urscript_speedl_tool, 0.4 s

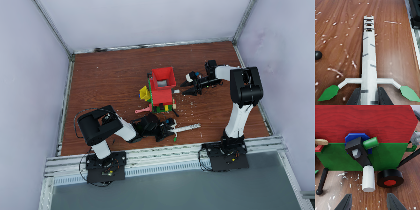R 125 841 532, -93 34 -13, -14 0 99, 41. L 53 921 319, 81 56 17, 23 -3 -97, 20. Camera 936, -2 89 46, 100 2 0

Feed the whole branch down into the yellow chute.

speedl(in_tool([0.000, 0.000, 0.000, 0.00, 0.00, 0.00]), a=5) # right
rq_move(133) # right
speedl(in_tool([0.031, 0.002, -0.009, -0.01, -0.06, -0.01]), a=5) # left
rq_move(202) # left
